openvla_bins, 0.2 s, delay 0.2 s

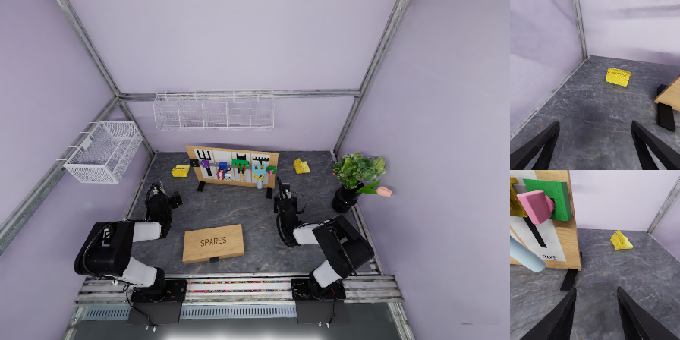R 137 117 922, 5 -52 85, 100 -2 -7, 53. L -430 119 930, -37 -43 83, 92 -27 28, 93. Camera 886, -1 -63 -77

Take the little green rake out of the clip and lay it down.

114 126 124 132 127 128 143 128 128 128 128 128 128 255
